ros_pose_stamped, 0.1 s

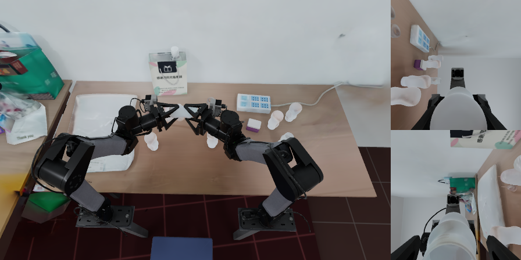R 347 -5 221, 54 84 -3, -3 -1 -100, 82. L 355 43 221, 45 -89 -2, 1 -2 100, 53. Camera -134 -46 914, 51 1 -86, 2 -100 -1
right_pose: {position: {x: 0.3471, y: -0.0052, z: 0.2210}, orientation: {x: -0.686, y: 0.206, z: -0.191, w: 0.671}}
right_gripper: {position: 0.0817}
left_pose: {position: {x: 0.3550, y: 0.0428, z: 0.2208}, orientation: {x: 0.694, y: 0.167, z: 0.161, w: 0.681}}
left_gripper: {position: 0.0526}

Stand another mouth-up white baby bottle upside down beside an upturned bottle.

right_pose: {position: {x: 0.3431, y: -0.0145, z: 0.2216}, orientation: {x: -0.688, y: 0.205, z: -0.192, w: 0.669}}
right_gripper: {position: 0.0818}
left_pose: {position: {x: 0.3503, y: 0.0497, z: 0.2203}, orientation: {x: 0.697, y: 0.166, z: 0.161, w: 0.679}}
left_gripper: {position: 0.0475}
